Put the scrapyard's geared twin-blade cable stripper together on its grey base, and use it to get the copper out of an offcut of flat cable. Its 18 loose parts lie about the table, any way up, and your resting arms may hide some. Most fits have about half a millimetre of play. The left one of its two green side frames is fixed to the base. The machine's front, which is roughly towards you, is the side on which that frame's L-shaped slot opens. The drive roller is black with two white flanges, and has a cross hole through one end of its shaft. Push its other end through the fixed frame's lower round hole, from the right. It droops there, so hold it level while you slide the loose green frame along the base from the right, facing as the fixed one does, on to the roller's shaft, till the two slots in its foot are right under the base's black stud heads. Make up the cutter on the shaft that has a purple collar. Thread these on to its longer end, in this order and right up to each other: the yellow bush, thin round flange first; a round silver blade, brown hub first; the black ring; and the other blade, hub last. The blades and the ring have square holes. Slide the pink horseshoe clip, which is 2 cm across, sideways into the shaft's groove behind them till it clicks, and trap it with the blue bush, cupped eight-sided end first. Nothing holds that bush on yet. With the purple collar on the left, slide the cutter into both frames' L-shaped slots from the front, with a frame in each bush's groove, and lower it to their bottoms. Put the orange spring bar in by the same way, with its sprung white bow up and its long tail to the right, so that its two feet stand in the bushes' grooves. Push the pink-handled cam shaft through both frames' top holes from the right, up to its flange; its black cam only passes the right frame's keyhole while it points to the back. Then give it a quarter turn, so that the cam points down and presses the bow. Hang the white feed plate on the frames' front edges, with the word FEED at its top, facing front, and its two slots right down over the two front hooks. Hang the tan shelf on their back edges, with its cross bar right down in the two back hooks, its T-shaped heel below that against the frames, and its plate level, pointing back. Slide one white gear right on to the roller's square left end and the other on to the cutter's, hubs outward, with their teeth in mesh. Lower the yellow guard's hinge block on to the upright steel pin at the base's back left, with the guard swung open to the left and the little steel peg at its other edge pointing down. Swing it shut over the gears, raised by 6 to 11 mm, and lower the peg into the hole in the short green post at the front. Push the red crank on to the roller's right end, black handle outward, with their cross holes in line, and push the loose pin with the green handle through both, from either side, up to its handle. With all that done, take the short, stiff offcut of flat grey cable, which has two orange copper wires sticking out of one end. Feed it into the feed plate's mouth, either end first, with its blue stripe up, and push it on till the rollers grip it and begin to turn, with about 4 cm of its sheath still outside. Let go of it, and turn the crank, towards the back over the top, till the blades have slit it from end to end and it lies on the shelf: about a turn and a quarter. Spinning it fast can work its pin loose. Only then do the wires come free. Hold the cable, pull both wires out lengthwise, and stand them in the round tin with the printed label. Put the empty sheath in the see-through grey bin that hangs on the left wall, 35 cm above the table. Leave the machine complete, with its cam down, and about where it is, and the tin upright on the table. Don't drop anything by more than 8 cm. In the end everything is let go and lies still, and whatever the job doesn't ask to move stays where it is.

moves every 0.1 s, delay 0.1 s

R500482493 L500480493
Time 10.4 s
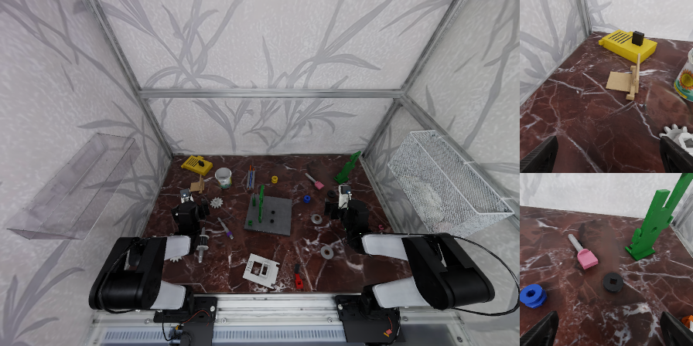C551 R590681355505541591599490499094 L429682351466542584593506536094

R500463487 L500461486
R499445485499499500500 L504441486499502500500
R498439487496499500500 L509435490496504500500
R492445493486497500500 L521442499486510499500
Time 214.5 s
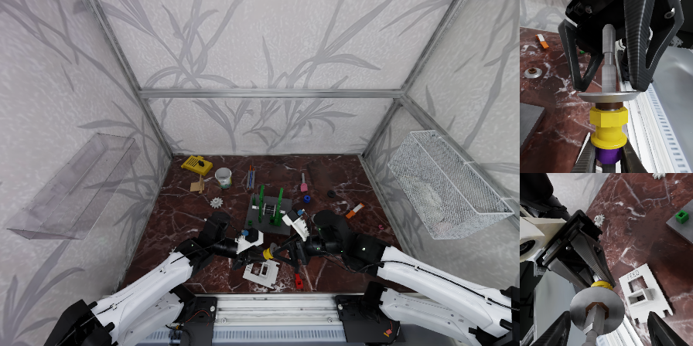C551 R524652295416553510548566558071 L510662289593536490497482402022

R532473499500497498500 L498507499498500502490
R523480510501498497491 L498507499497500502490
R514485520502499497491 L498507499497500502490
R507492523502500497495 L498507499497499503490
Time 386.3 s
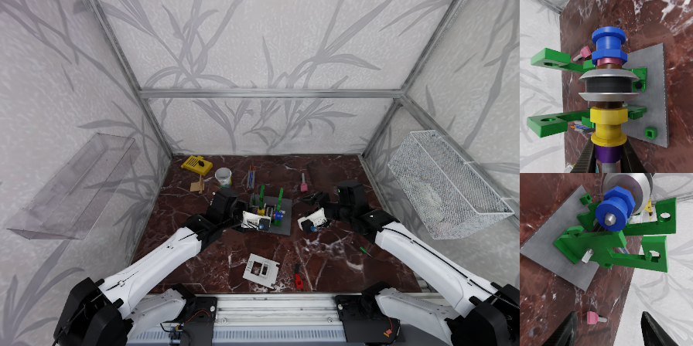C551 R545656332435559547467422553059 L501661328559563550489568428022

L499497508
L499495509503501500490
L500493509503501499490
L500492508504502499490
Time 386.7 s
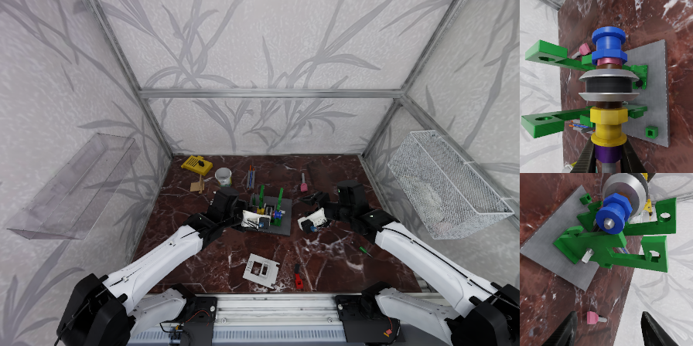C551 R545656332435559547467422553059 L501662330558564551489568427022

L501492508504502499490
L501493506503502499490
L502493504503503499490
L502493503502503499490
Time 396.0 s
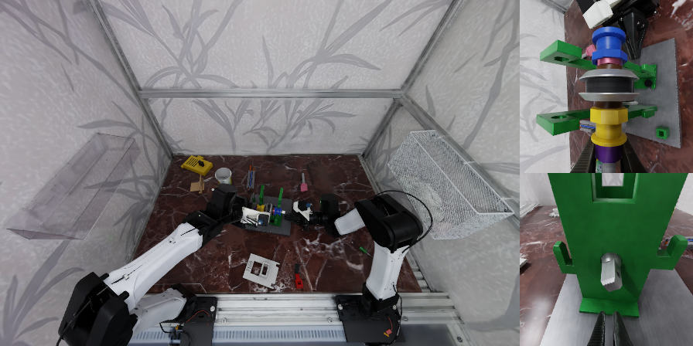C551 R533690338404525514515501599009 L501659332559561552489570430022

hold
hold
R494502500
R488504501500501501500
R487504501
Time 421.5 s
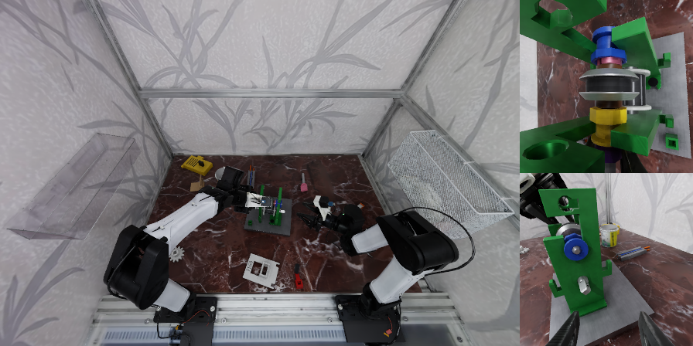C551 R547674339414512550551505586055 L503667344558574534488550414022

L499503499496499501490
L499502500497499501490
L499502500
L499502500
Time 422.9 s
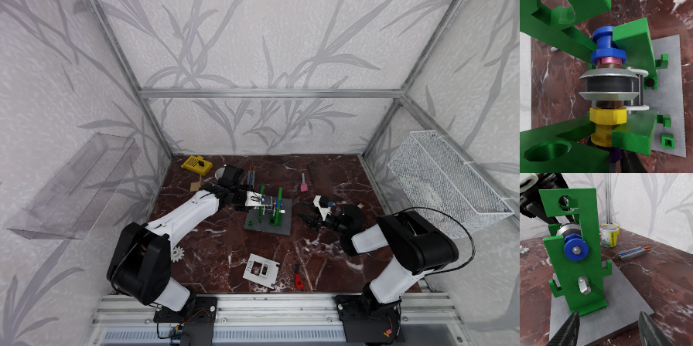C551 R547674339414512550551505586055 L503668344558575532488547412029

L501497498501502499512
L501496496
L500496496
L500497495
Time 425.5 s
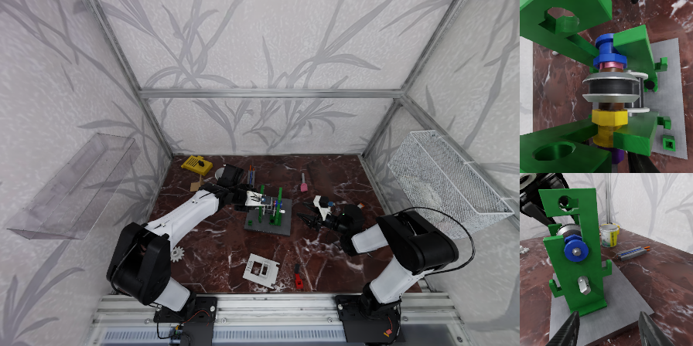C551 R547674339414512550551505586055 L503667344559574531487547413035

R509507518486514502484 L481482490499498500500
R515512527479521502492 L470485489492492493519
R519512533475526503500 L466493490486488486519
R524512534475530504500 L465509488478484481510
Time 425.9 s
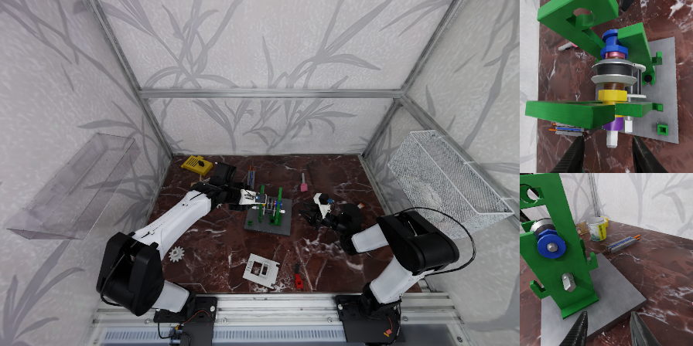C551 R551678346426522563567521571040 L493661342562571534499544410054

R526514531474532504500 L468519485472482477500
R529517526474533504500 L474516483472482474500
R531516523475534503500 L477508484474482473500
R535513519477536503500 L483501487479485474500
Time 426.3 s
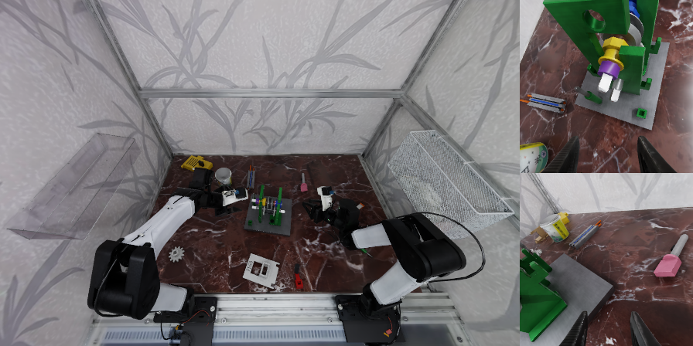C551 R558683353445536575583535544040 L482667339569566530523519405054

R538511515478537502500 L487497490483487477500
R541509509480538501500 L496497493489492483500
R544508505482539500500 L502497495494496489500
R546505499484540499500 L505497497497499494500
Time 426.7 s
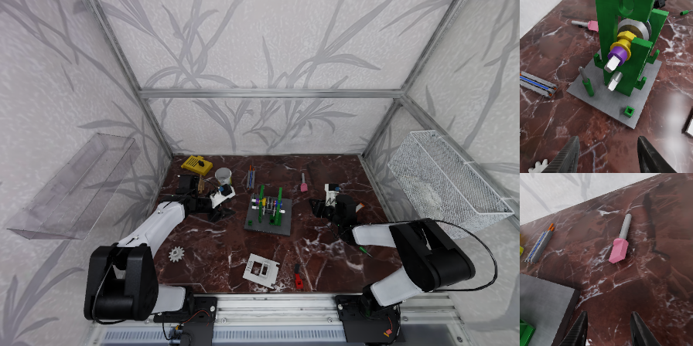C551 R569687356472552581591541505040 L478666337576558530536502407054

R548502495486541498500 L504498498498500496500
R551496490489541496500 L502500499498500497500
R553490486491542494500 L502501499
R553491479491541491500 L502501499
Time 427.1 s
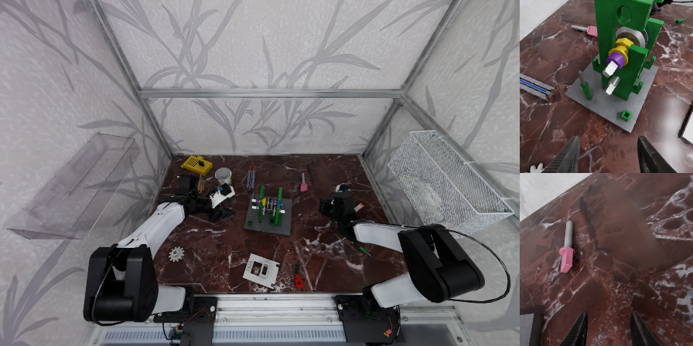C551 R584688354509564576585534460040 L479665336577556530536501407054

R551494474490541488500
R547504469486537486500
R544513466483535484500
R538516466482529483500
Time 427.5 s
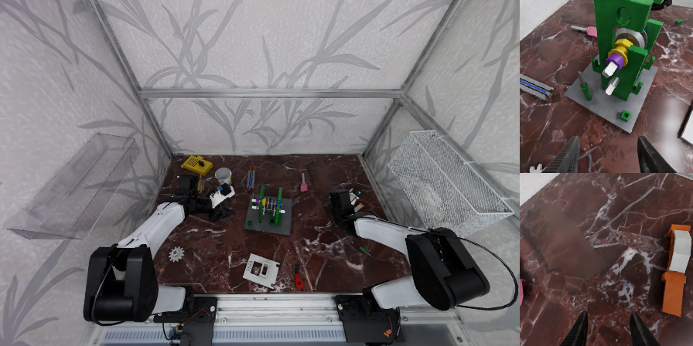C551 R595688348537569562571521433040 L479665336577556530536500407054

R532516466483523483500
R522506475489515487500 L501502499
R515498484495509491500 L500502499
R508494492498505494500 L500502499
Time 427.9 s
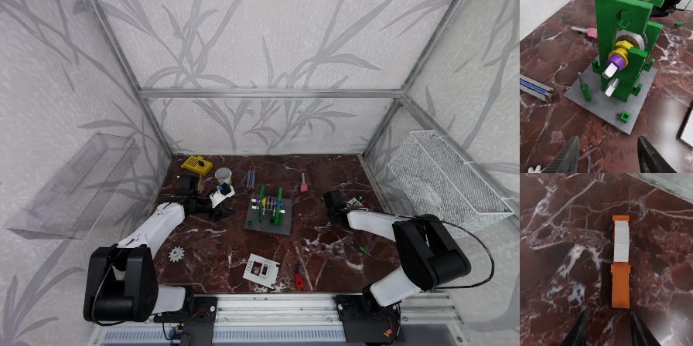C551 R601694341554572543560503420040 L479665336578555530536499407054

R505493496500503496500 L500502500
R504493498500502496500 L500502500
R503493499500502497500 L500502500
R503493499500502497500 L500502500
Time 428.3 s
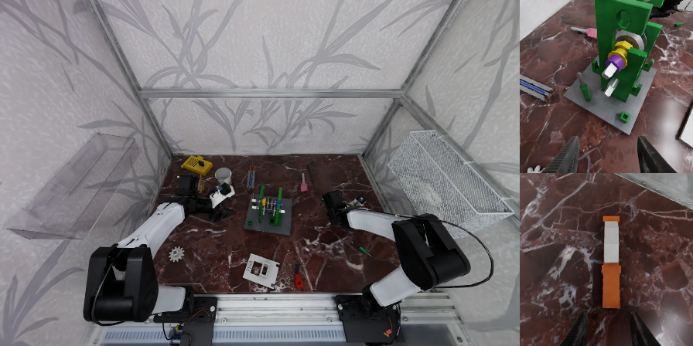C551 R602694340556572542559502419040 L479665336578555530536499407054

R502493500500502497500 L500502500
R502493500500501497500 L500502500
R502494500500501497500 L500502500
R503494499500501497500 L500502500
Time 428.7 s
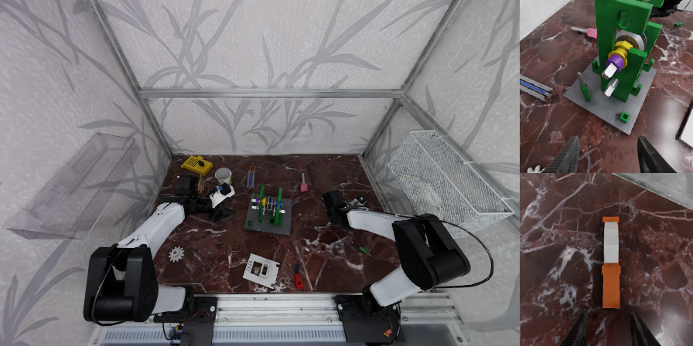C551 R602693340556572542558502419040 L479665336578555530536499407054

R503494499500501496500 L500502500
R503494499500501497500 L500502500
R503494499500501497500 L500502500
R502495499500501497500 L500502500
R502494499500501497500
R503494499500501497500
R503494499500501497500
R502494499500501497500
R502494499500501497500
R508499503500501497491
R512503505500501498491
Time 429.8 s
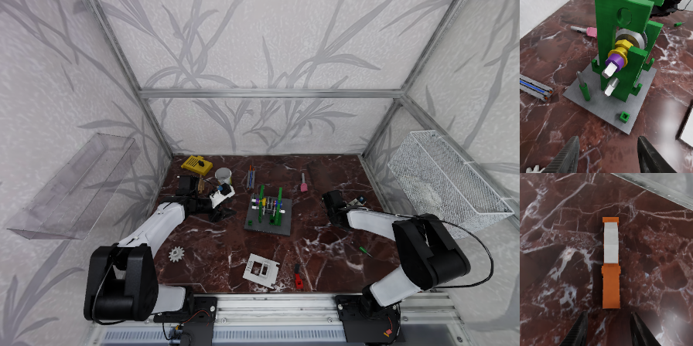C551 R602693340556572542558503419036 L479665336578555529536499407054

R514505507500501498495
R512504505
R509505504
R507506503
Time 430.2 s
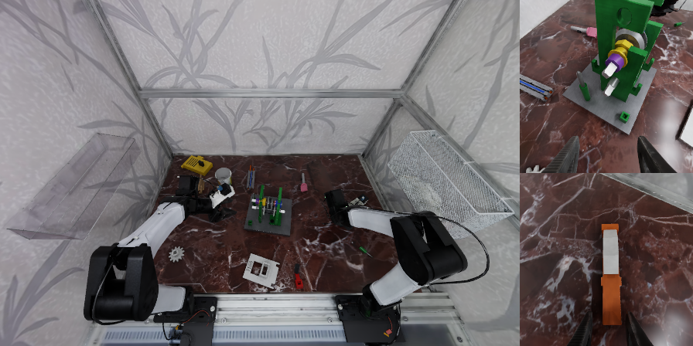C551 R605695343557571542557503418031 L479665336578555529536499407054

R508507502
R508506501
R507506501
R507507501
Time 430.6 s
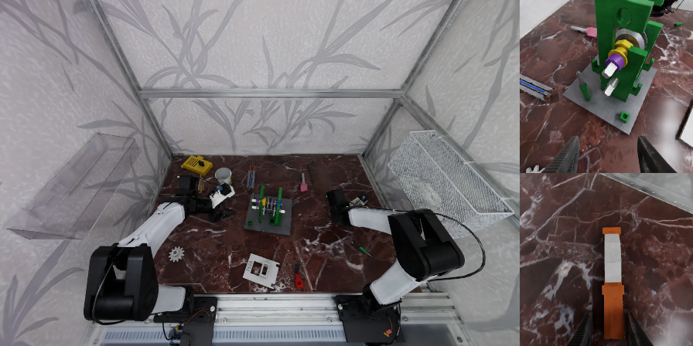C551 R607696345557570543557503418031 L479665336578555529536499407054

R507508500
R505506499
R504504498
R502502498
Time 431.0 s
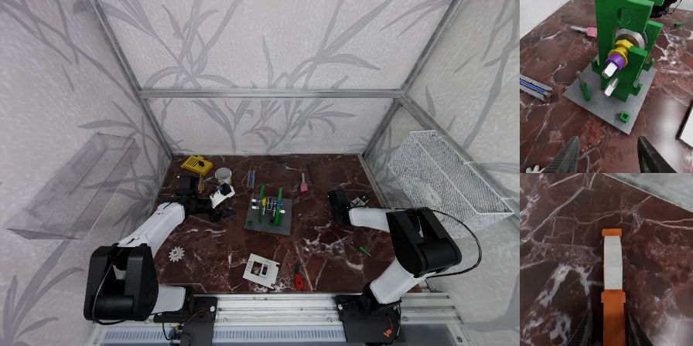C551 R608698345557570543557503418031 L479665336578555529536499407054

R503502497
R503502496
R503502496
R503502496
R503502496
R503502496
R503502496
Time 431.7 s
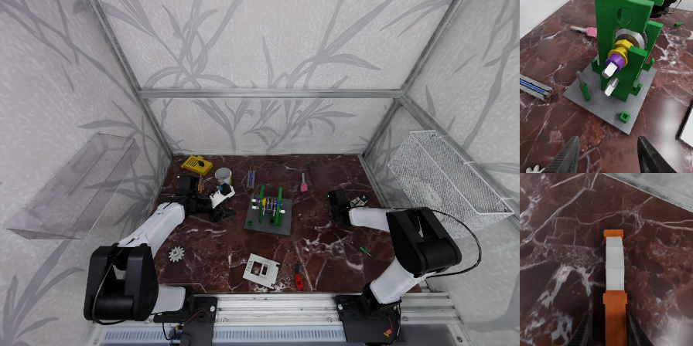C551 R608698345557570543558503418031 L479665336578555529536499407054

R502502496
R501502497
R500501498
hold
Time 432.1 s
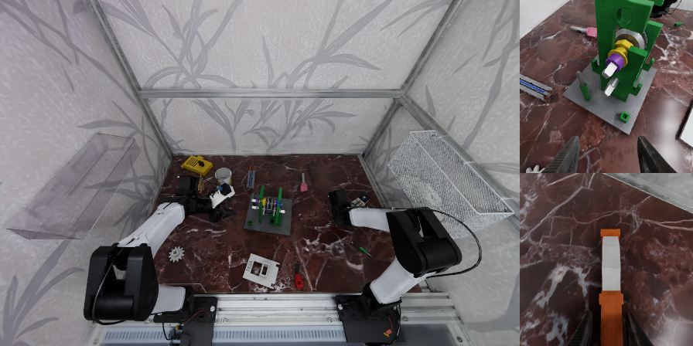C551 R608698345557570542558502418031 L479665336578555529536499407054

hold
R500500499499500501477
R500500499499500501477
R500500499499500500489
R500500499500500500492
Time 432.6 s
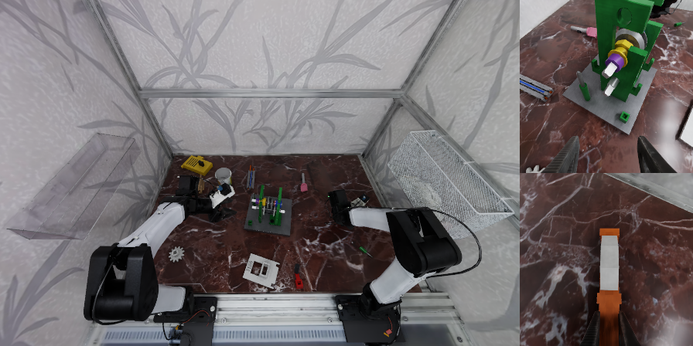C551 R608698345557571542558502418017 L479665336578555529536499407054

R500500499500500500492
R500500499499500500492
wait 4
R500491499
R500481499
R500473500
R500467502
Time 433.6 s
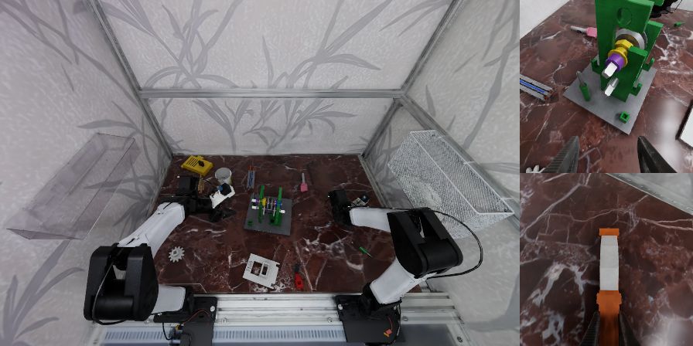C551 R608697343557572539558499418017 L479665336578555529536499407054

R499472505504500501490
R500481504503500501490
R500489503
R500490504
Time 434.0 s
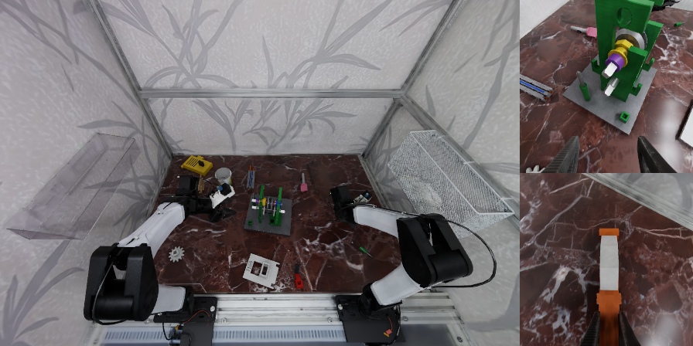C551 R608692343557573539558499418017 L479665336578555529536499407054

R499489506504500500490
R499489508505500500490
R499488508505500500490
R499488508505500500490
R499488508505500500490
R499488508505500500490
R499488508505500500490
R499489508505500500490
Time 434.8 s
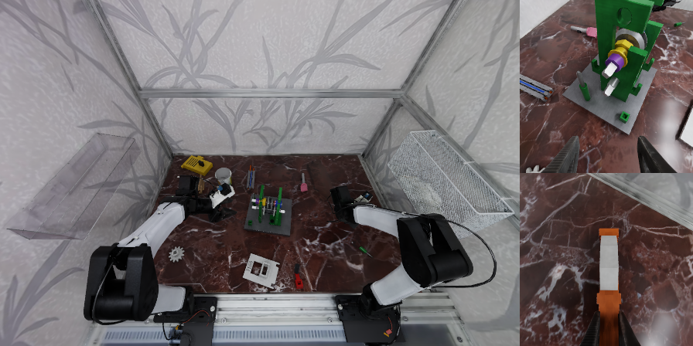C551 R608691343557572539558499419017 L479665336578555529536499407054

R499491507504500500490
R500495504503500500490
R500497503
R500497503
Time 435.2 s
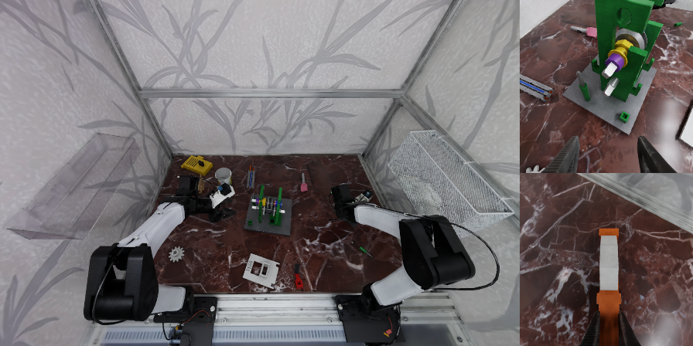C551 R608690344556572541558500419017 L479665336578555529536499407054

R500497503
R500497503
R500497503
R500497503
R500497502
R500498502
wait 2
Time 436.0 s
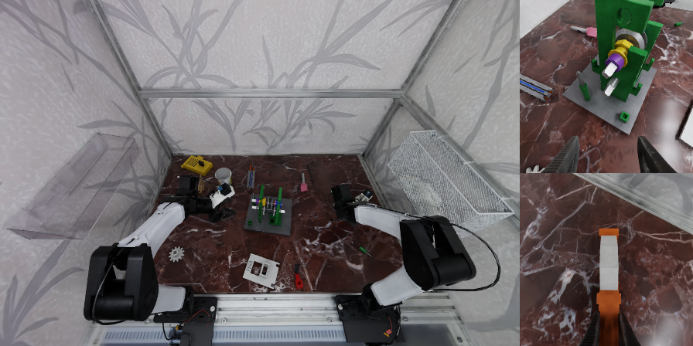C551 R608690344556571542558502419017 L479666336578555529536499407054

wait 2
R490497499496492500490
R480495499492484501490
R468491496487474502490
R459491494484467502490
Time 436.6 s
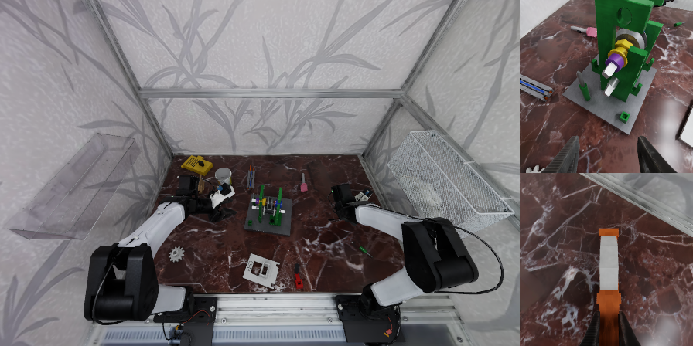C551 R604687345550574546569498427017 L479666336578555529536499407054

R454492490482463502490
R454494486481461501490
R454494483481459501490
R454493480482458501490
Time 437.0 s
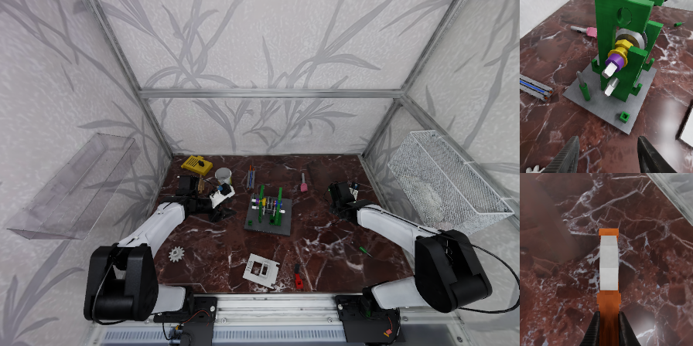C551 R593683343534580550588491453017 L479666336578555529536499407054

R454492477483458500490
R454491475484457500490
R455491472486457500490
R457490470487457501490
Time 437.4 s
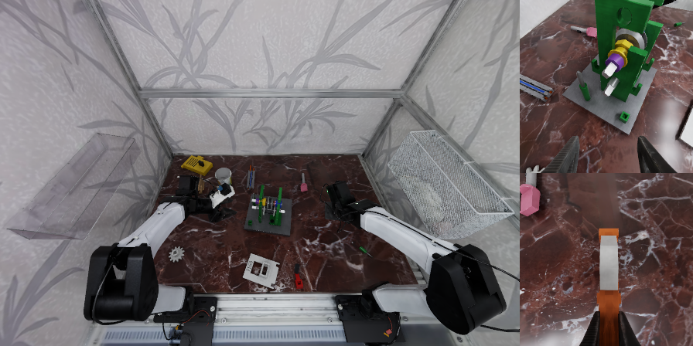C551 R579677337513586549599487498017 L479666336578555529536499407054

R458489467488456501490
R458488465489456501490
R459487463491456502490
R460487460492455502490
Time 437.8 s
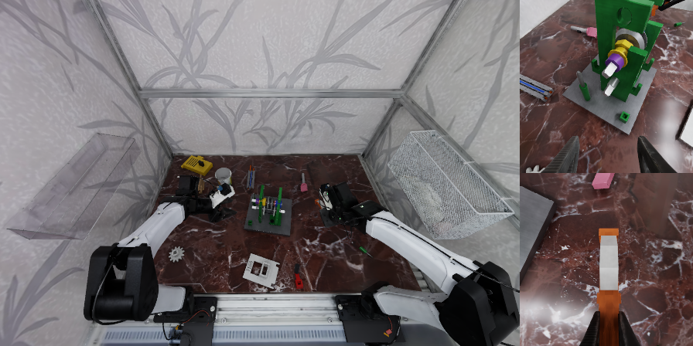C551 R570672330495589545593488534017 L479666336578555529536499407054

R463486457493455503490
R464485456494455503490
R463484456496455505490
R461483457497456507490
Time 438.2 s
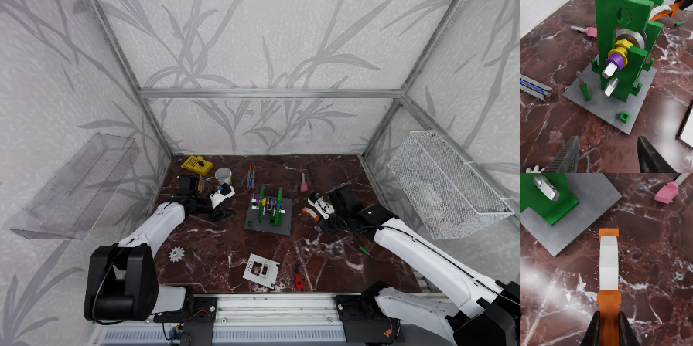C551 R561666320477590538572489569017 L479666336578555529536499407054

R450483467498457512490
R440482478499459517490
R430483493499464522490
R423484504499468526490
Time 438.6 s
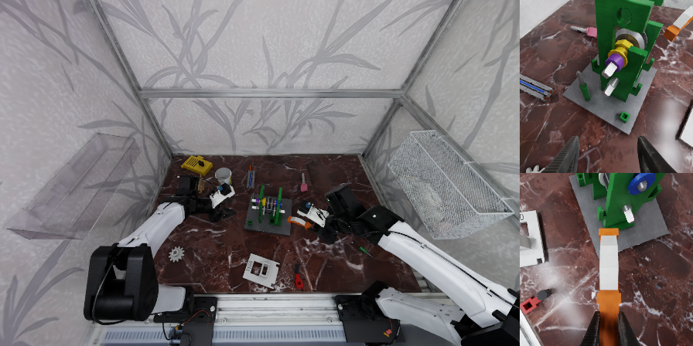C551 R547661314456586526542494590017 L479666336578555529536499407054

R427485508500473526490
R434483508501476525490
R453483509501482520490
R468485513500487515490
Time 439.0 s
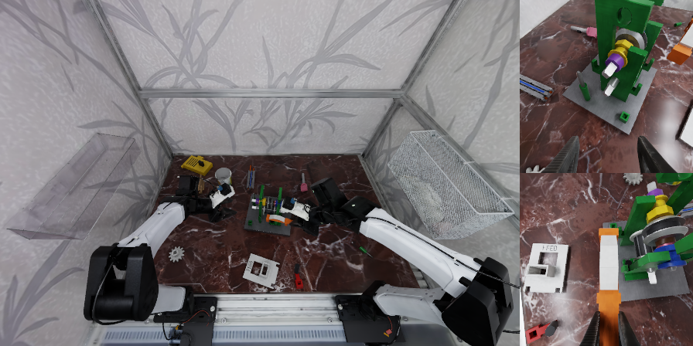C551 R530659319436575516524500597017 L479666336578555529536499407054

R481490515499491510490
R489494516498493507490
R493498510498495505490
R494500502497495505490
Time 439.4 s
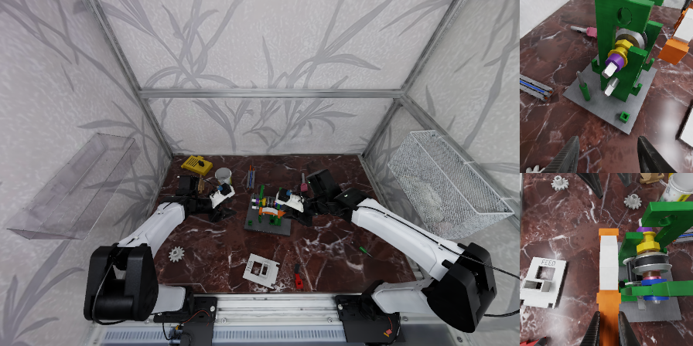C551 R527657326432572515520498598017 L479666336578555529536499407054

R493501495496495504490
R493501495496495504490
R494501496496496504490
R494501496496496504490
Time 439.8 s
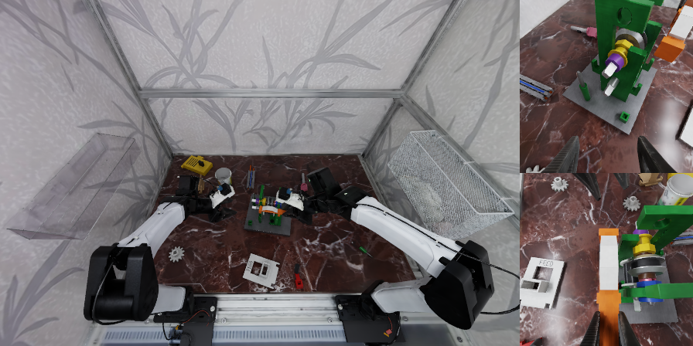C551 R527656326431571514518498598017 L479666336578555529536499407054

R494501496496497504490
R494501496496497504490
R494501496496497504490
R494502496496497504490
R494502496496497504490
R494501496496497503490
R494502495495497503490
R494502495495497503490
R494502495495497503490
R494502495495497503490
R494502495495497503490
R495502496496497503490
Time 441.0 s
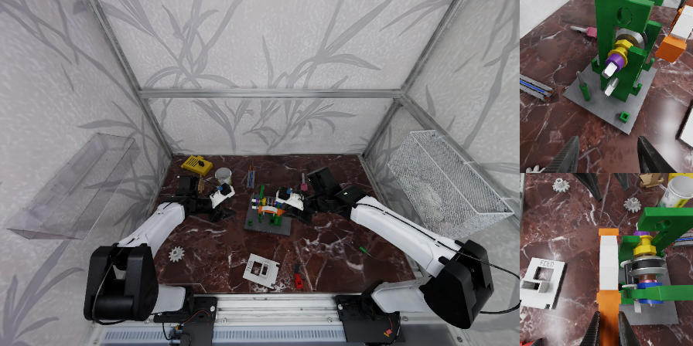C551 R526657325430570512517500599017 L479666336578555529536499407054

R497500497497498502490
R498499498
hold
hold
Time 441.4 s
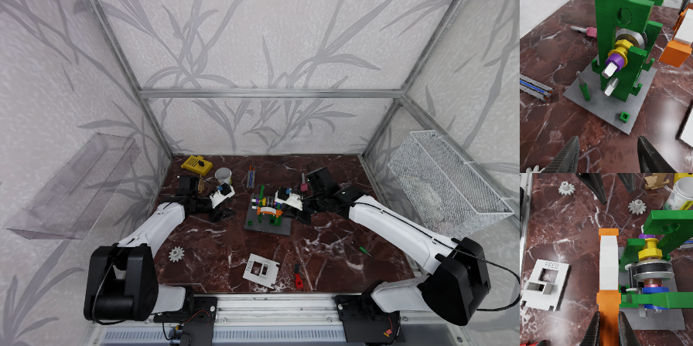C551 R525657325429570510516501599017 L479666336578555529536499407054

hold
hold
R501500502
R501498504
R502498506
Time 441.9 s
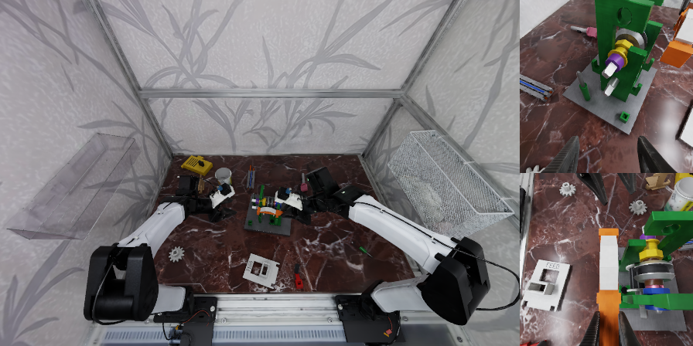C551 R525656325429570510516502599017 L479666336578555529536499407054

R502498507
R503500506
R502501507
R502501506
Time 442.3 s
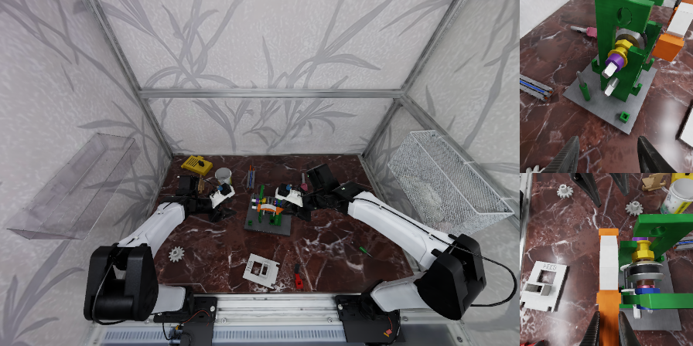C551 R526656328429569510516503599017 L479666336578555529536499407054

R502501507
R502501504
R502501502
hold
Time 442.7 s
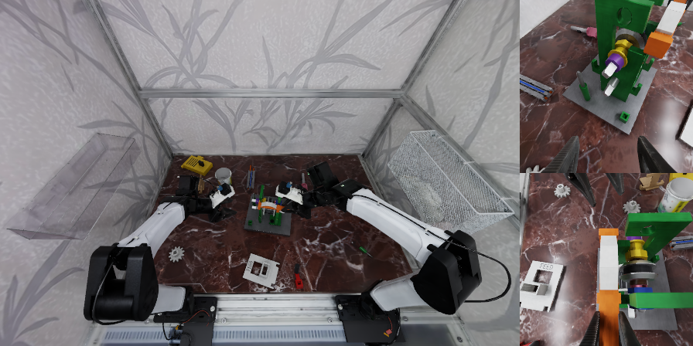C551 R526656330429570510516503599017 L479666336578555529536499407054

hold
hold
hold
R501501501
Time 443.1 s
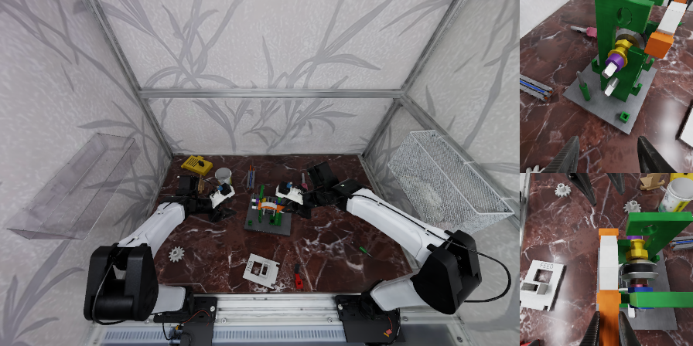C551 R526656329429570510516502599017 L479666336578555529536499407054

R501502502
R501502503
R501502505
R501501506
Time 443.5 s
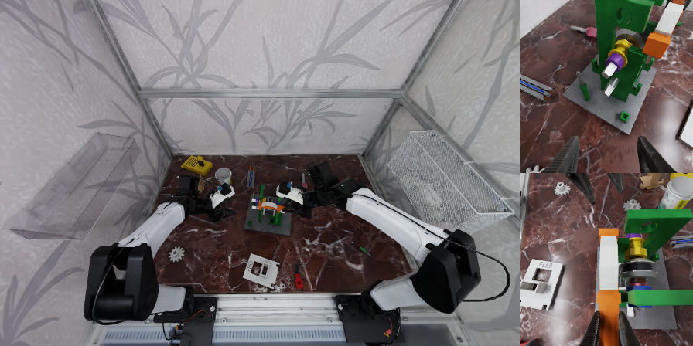C551 R527657330429570509516503599017 L479666336578555529536499407054

R501500507
R501500507
R501500506
R500500504
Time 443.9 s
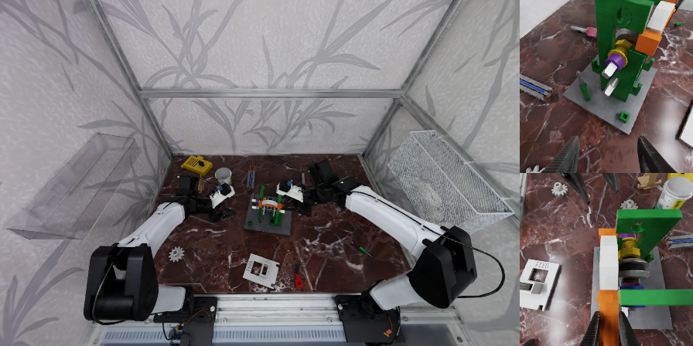C551 R527657333429570510516502599017 L479666336578555529536499407054

hold
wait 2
R500500502
R501500505
R501500507
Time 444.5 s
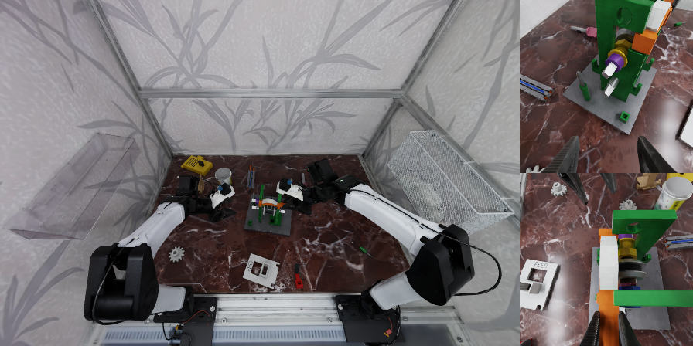C551 R527656334429570509515502599017 L479666336578555529536499407054

R502501508500501499490
R502501507
R502501507
R502500508
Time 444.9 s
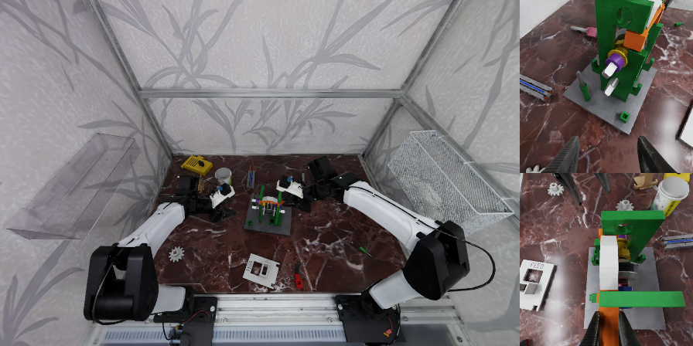C551 R528656336429570510516502599017 L479666336578555529536499407054

R502501508
R502501507
R502501507
R501501504
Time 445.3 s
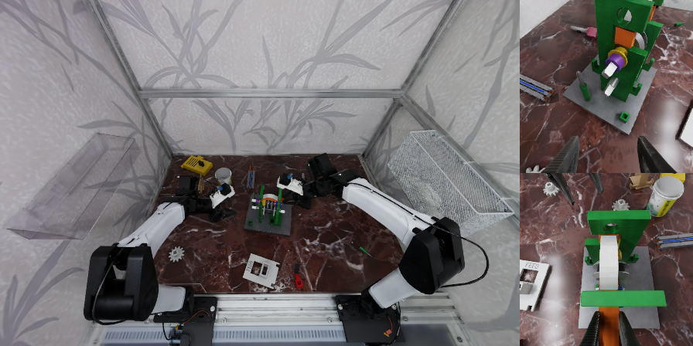C551 R528656339429570510517502599017 L479666336578555529536499407054

hold
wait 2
R501502500500501501490
R500503500
R500505500500502502490
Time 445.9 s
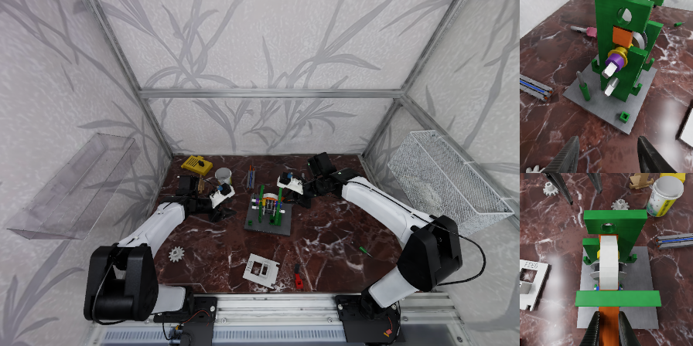C551 R528657340429570510516502599017 L479666336578555529536499407054

R500506500
R501507500
R500505500
R500506500501501501490
